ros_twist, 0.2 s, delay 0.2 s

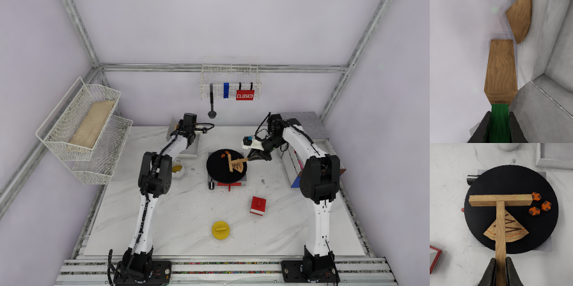R 429 -118 132, -5 63 -77, 100 7 0, 11. L 659 216 108, 82 29 -49, -54 12 -83, 17. Camera -126 54 890, 65 -1 -76, 0 -100 1

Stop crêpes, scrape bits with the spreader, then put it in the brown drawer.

right_twist: {linear: {x: 0.000, y: 0.000, z: 0.000}, angular: {x: 0.00, y: 0.00, z: 0.00}}
right_gripper: {position: 0.000}
left_twist: {linear: {x: 0.001, y: 0.000, z: -0.012}, angular: {x: 0.00, y: -0.03, z: 0.00}}
left_gripper: {position: 0.000}
